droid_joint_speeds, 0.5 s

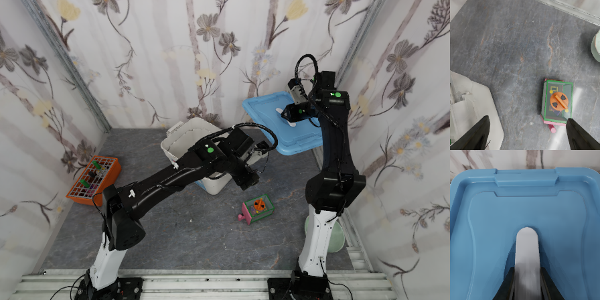R joints -7 129 147 -69 -24 -20, 548 -307 290, 63 33 -71, 40 -92 -7, 26. L joints -54 125 127 -56 4 8, 324 -148 216, 30 -52 -80, -89 -46 -3, 82. Camera -57 -60 803, 63 -1 -77, 0 -100 1

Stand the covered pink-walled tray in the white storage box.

[0.00, 0.00, 0.00, 0.00, 0.00, 0.00, 1.00, -0.13, 0.08, -0.15, 0.07, -0.02, -0.02, 0.11]
